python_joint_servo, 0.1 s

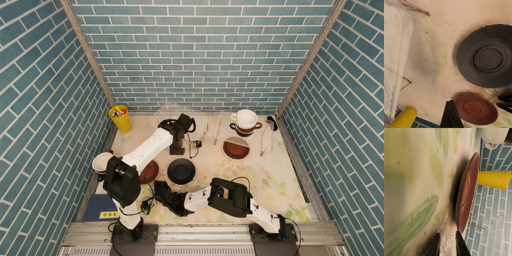R joints 77 138 79 28 34 -73, 226 236 18, 71 57 -42, 31 28 91, 22. L joints -32 102 92 -64 -9 60, 346 121 166, 31 0 -95, -95 0 -31, 0. Camera -132 57 892, 65 -1 -76, -1 -100 0
right.servo_j([1.338, 2.400, 1.376, 0.495, 0.585, -1.281])
right.gripper.move(0.022)
left.servo_j([-0.558, 1.786, 1.600, -1.121, -0.159, 1.040])
left.gripper.move(0.000)

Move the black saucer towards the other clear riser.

right.servo_j([1.340, 2.359, 1.371, 0.477, 0.577, -1.279])
